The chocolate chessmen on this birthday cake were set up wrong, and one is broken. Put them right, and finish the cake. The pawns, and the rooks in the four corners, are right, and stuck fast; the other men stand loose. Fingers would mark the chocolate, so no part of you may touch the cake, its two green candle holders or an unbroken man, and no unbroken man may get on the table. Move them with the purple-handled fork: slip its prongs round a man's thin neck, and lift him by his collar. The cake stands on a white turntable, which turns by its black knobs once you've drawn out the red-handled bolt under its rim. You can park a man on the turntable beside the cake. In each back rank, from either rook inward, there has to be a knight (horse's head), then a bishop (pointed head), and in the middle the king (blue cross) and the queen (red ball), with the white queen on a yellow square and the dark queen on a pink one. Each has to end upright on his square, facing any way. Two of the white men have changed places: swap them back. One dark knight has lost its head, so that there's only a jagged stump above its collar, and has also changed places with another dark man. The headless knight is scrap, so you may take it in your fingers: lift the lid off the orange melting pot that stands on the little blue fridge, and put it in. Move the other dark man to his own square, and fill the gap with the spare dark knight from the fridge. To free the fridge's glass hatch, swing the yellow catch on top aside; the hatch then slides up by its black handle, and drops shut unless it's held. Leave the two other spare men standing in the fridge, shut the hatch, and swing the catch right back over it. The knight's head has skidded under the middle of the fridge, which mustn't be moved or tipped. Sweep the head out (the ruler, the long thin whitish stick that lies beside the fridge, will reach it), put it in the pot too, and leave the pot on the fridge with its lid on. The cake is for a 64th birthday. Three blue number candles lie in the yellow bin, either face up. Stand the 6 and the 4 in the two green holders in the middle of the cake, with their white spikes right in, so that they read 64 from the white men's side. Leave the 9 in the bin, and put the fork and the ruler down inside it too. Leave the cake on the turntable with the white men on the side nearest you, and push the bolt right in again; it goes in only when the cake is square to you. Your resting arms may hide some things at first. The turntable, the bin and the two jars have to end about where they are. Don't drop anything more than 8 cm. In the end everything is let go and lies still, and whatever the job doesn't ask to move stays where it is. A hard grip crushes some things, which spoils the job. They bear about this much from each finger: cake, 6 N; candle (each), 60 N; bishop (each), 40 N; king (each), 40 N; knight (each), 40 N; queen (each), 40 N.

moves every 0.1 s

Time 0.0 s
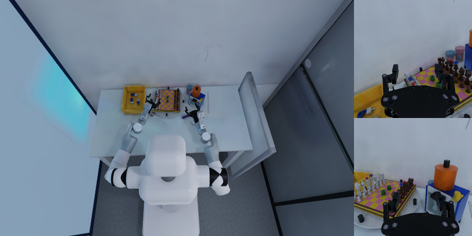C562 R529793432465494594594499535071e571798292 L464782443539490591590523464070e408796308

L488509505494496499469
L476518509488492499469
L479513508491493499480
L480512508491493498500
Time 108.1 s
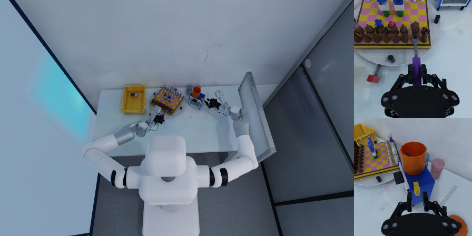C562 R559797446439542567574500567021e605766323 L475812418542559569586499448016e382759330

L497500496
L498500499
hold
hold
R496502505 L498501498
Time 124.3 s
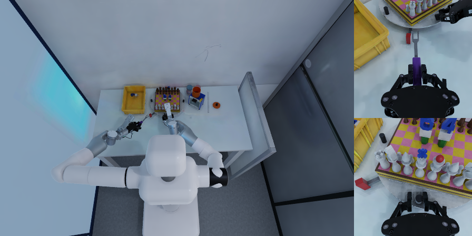C562 R483824431478562576596499528021e561788334 L435812404552553567579500439016e365738298

R501498496
R504488491
R505479487
R503484492
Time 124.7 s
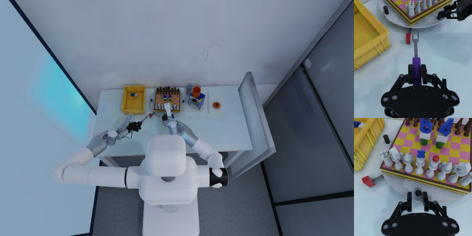C562 R483819428478562576596499528021e562789333 L435812404552553567579500439016e365738298

R502495497
R503501499
R502501499
R502501500
R502501500
R502501500
hold
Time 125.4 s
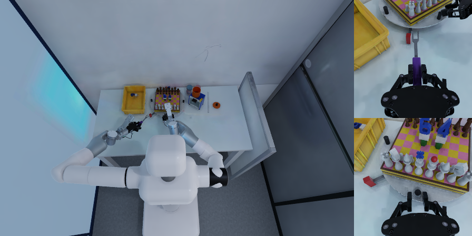C562 R484818428479562576596500528021e563789332 L435812404552553567579500439016e365739299

hold
hold
R515499499501502500506 L512500503500495500490
R531499499501503500506 L523500506499490500490
R539500499500504500500 L536500503498491499490
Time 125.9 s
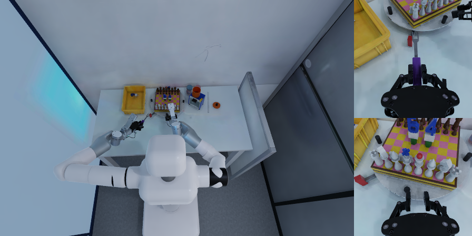C562 R492818427481561577597499525026e567789330 L440812406544554572585500447016e366741302

R522500499 L523499501499496499490
R521499499501502500500 L522499501500495500490
R529499499501503501500 L524501505499490501490
R538500500501504500500 L537500503498491499490
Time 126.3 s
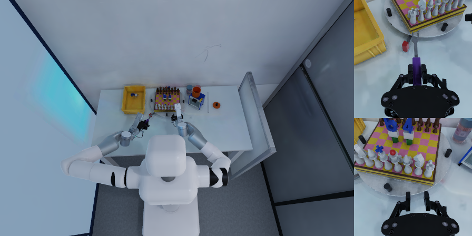C562 R503818427484561578598500521026e574789327 L449812408535555576591500458016e368747309

R522500499 L523499502499495499490
R521500499500502500500 L523499502500495499490
R529499499500503501500 L524500505499491500490
R539499501501504500500 L535500504498491500490
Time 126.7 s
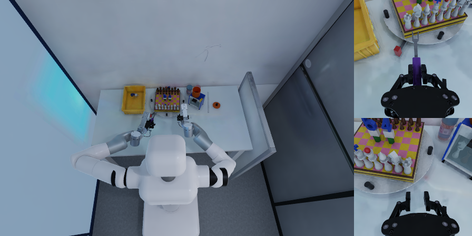C562 R514818427487560579599500517026e581787323 L458812410525556579595500469016e374755318

R522500500e509500490 L522499502499495500490
R521501502500503500500e507500491 L522499503500495499490
R527502503500503501500 L523501506499490500490
R537501506501504500500 L535500505499490499490
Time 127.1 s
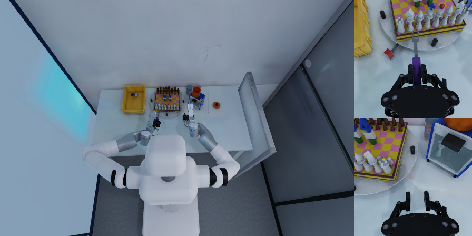C562 R525818429490560579599500513026e586786319 L467812412516557581598500481016e383764328

R523501503 L521499503499495500490e524521514
R521502505500503500500 L520500503499495500490e526521512
R528504509501503501500 L522501506499490500490
R538505512501505500500 L534500505499490499490
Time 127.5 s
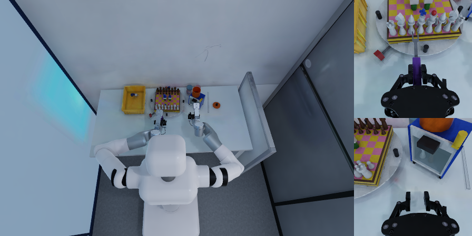C562 R536819432493559581600500509026e591784317 L476812414506558581600500492016e395772335

R524504506500503499500 L520500503499494500490
R520504509500502500500 L508501501
R527506514500503500500
R537506518501505499500
